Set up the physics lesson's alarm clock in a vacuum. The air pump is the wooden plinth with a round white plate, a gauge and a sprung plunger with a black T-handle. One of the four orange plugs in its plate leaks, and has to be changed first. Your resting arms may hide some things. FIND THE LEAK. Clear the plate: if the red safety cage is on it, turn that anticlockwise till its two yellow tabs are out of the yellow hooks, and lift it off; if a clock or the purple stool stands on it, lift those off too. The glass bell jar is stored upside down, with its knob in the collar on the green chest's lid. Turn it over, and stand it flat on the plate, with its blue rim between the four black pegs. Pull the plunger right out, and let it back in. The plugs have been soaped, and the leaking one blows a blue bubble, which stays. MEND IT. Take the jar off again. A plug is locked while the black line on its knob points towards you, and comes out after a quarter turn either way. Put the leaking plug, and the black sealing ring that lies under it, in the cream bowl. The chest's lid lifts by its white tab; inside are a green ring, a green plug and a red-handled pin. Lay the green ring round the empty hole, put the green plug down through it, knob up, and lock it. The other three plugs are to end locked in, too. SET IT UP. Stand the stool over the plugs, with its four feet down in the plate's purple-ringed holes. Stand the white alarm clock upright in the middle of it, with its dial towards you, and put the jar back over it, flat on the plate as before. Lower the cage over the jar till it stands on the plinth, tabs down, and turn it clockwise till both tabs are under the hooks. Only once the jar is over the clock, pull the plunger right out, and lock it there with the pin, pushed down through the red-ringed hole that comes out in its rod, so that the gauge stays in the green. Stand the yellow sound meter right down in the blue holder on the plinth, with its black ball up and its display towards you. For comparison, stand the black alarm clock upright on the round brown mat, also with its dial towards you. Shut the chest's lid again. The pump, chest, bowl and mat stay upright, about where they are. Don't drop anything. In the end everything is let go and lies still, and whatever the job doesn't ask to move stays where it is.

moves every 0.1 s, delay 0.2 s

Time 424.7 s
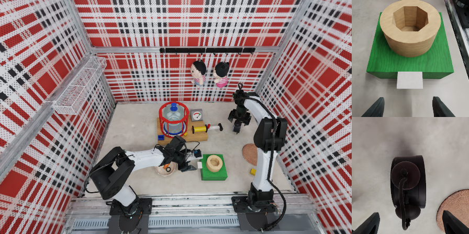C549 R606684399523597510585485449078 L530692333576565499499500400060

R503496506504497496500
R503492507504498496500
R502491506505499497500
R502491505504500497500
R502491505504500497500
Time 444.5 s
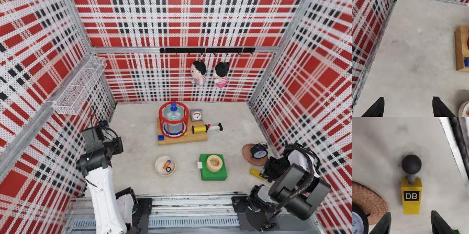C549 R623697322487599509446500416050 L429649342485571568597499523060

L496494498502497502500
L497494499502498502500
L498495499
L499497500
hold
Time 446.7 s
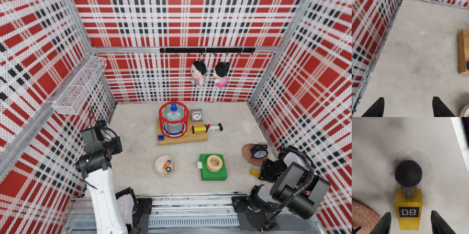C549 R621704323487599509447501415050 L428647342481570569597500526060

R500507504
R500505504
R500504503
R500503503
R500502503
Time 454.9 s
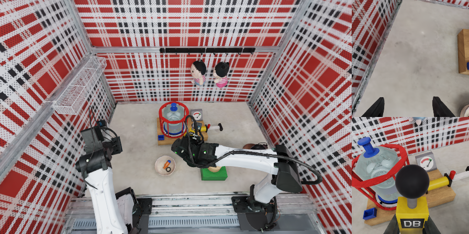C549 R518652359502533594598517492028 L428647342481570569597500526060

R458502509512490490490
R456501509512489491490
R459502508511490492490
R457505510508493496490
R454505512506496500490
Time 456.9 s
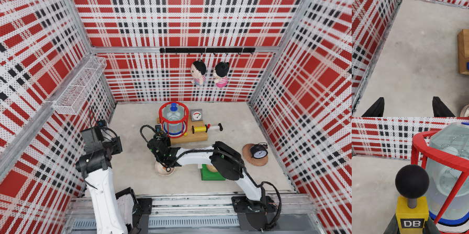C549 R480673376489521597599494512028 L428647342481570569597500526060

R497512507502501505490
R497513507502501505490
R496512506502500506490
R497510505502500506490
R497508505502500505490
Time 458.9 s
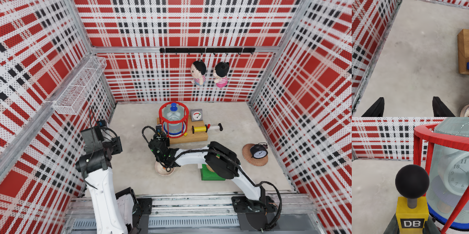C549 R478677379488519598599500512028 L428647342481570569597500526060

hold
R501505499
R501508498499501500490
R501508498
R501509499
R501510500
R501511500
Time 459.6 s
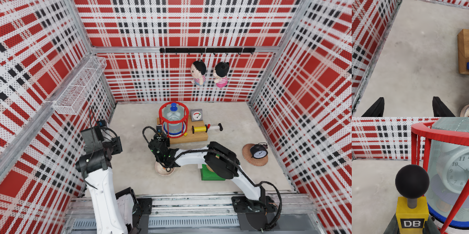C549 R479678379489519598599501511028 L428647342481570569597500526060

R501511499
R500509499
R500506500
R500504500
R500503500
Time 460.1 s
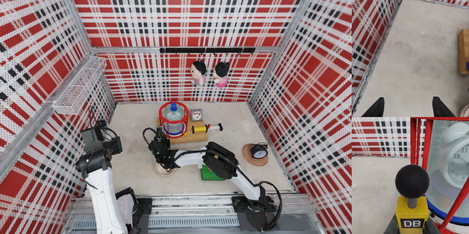C549 R479682379490519598599500510028 L428647342481570569597500526060

hold
hold
hold
R500504500
R500506500
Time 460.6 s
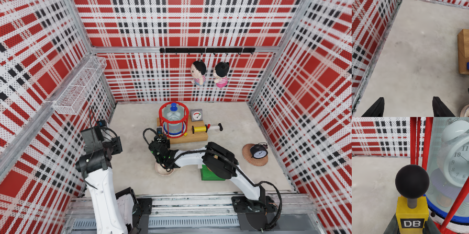C549 R479682379490519598599501510028 L428647342481570569597500526060

R500508500
R499508500
R499505500
R500503500
R500502500500500500523
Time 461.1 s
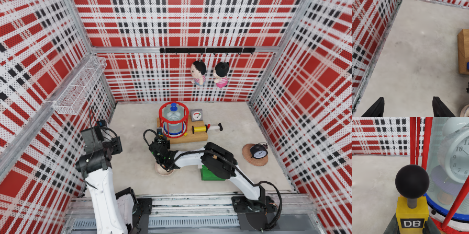C549 R479684379490519598599501510028 L428647342481570569597500526060

R500502500500499499523
R500502499500499499516
R500502499
hold
hold
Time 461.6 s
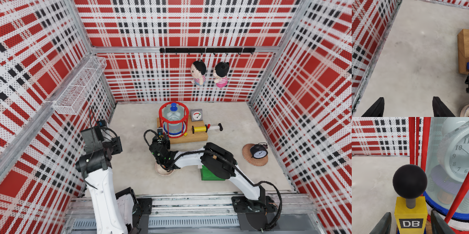C549 R479685379490519598599502510050 L428647342481570569597500526060

R500498490
R501497480
R501484469
R499465461
R499446465501501504500
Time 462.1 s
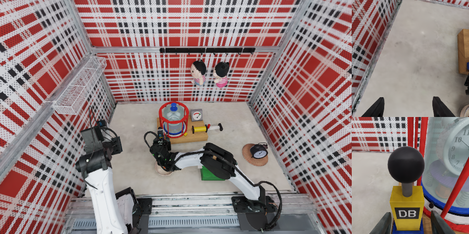C549 R480688377490520597599498511050 L428647342481570569597500526060

R502434473502502506500
R505447486502503506500
R506465495501503504500
R504479498501503503500
R503482498
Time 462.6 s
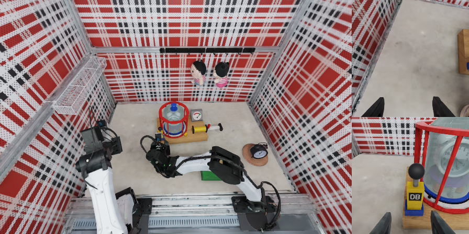C549 R479677366488520597599498512050 L428647342481570569597500526060

R502480498501501503500
R501480498501501503500
R500480498501501504500
R499481499501501504500
R498486499501500504500
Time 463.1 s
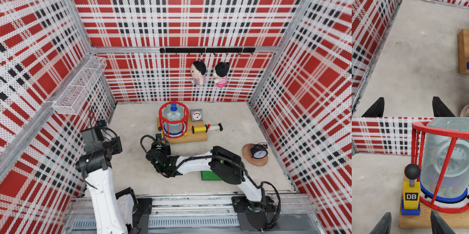C549 R480677366490520597599497511050 L428647342481570569597500526060

R499493499
hold
R499503499
R499503499
R499503499
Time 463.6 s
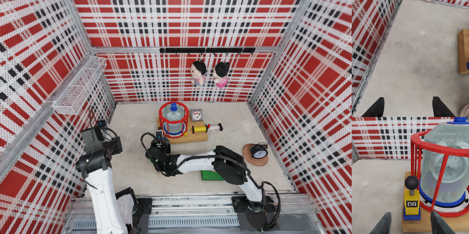C549 R480672365490519598599501510050 L428647342481570569597500526060

R500503500
R500503501
R500503501
R500503500
R501503500
R501503500
R501504500
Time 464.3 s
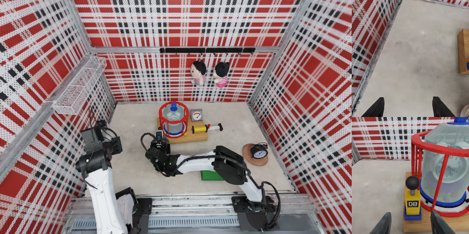C549 R480672365490518598599502510050 L428647342481570569597500526060

R501504500
R501503500
R500502500
hold
hold
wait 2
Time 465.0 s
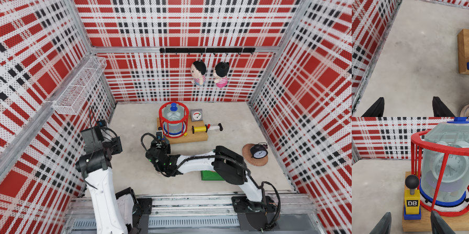C549 R480672365490519598599501510050 L428647342481570569597500526060

hold
hold
hold
hold
hold
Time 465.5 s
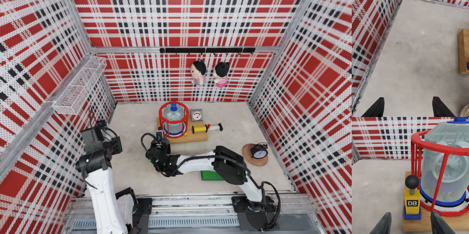C549 R480672365490519598599501510050 L428647342481570569597500526060

done
